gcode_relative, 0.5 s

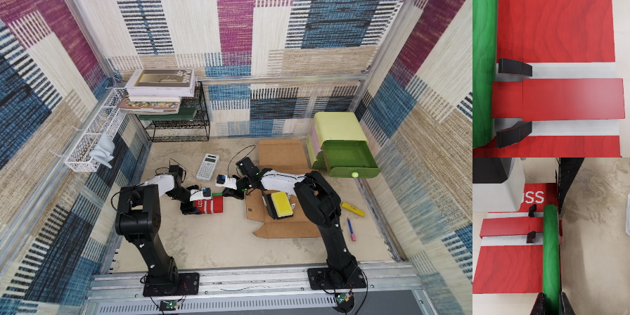R 347 106 54, 0 76 -65, 100 -1 -1, 13. L 316 228 18, 2 -48 -88, -100 -1 -1, 79. Camera -109 46 883, 63 0 -78, -3 -100 -3

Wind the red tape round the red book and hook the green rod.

T1 G91 G1 X-6.4 Y1.3 Z7.2 A0.4 B-0.5 C0.1 S0.0
T2 G91 G1 X-0.2 Y-0.3 Z0.3 A0.0 B-0.1 C-0.2 S37.2
